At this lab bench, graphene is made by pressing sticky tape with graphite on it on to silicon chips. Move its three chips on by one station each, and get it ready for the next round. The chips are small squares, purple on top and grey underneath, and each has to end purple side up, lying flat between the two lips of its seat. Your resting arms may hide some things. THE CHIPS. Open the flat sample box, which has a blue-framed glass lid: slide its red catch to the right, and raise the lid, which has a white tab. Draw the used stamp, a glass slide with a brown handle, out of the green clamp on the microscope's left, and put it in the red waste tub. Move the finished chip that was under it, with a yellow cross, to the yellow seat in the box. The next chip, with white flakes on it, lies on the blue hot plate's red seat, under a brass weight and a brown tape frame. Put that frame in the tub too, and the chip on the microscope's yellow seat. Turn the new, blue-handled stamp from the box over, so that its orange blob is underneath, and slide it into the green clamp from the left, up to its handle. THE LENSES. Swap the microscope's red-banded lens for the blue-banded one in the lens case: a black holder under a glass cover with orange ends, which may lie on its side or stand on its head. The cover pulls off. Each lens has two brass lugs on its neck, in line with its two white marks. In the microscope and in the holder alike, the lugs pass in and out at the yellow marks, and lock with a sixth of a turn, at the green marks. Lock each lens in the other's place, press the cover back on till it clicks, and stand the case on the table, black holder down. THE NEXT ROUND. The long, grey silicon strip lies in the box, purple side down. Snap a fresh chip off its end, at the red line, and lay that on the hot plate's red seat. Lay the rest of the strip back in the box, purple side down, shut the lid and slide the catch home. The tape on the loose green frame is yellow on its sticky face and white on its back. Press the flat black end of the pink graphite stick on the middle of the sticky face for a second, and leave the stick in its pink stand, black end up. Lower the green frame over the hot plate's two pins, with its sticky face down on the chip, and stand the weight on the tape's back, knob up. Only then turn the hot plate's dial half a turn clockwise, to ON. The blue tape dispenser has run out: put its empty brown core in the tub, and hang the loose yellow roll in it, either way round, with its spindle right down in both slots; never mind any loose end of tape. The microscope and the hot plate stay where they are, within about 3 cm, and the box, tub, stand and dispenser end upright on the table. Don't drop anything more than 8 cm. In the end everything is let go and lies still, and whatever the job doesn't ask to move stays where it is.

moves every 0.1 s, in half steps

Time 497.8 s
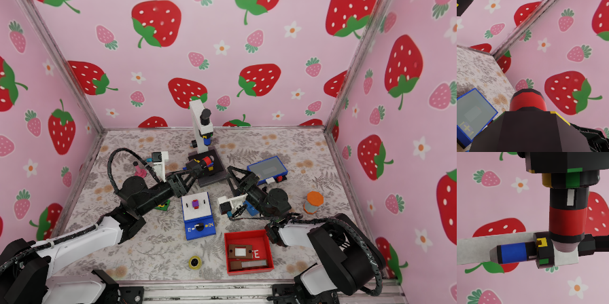C550 R498664369429487569512401494049 L472655366576499565545428446056

R512518533469506504506 L432506546498478502490
R516512544468508506506 L432508544498480502490
R516510544470510508500 L437510541496480501490
R523518549464514509500 L463510523496490501490
R526528554458516508500 L488510508
